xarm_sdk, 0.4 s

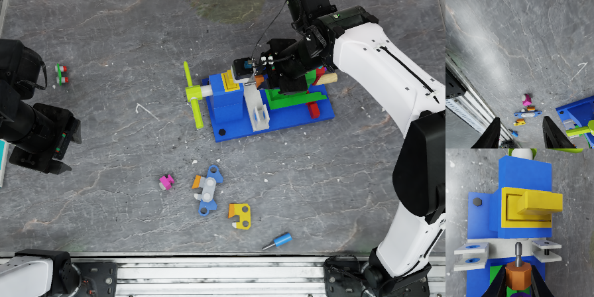R 386 -84 113, 10 49 -86, 95 21 23, 25. L 211 264 174, 0 -16 -99, 96 -28 4, 47. Camera 3 6 815, 32 -1 -95, -1 -100 1
right.set_servo_cartesian([386.2, -84.2, 113.3, 165.1, -26.5, 109.2])
right.set_gripper_position(224)
left.set_servo_cartesian([210.7, 264.5, 173.9, 177.5, 8.7, 73.5])
left.set_gripper_position(421)

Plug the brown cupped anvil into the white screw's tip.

right.set_servo_cartesian([388.8, -81.9, 114.6, 161.4, -25.6, 111.1])
right.set_gripper_position(0)
left.set_servo_cartesian([210.6, 264.5, 173.9, 177.6, 8.7, 73.5])
left.set_gripper_position(425)
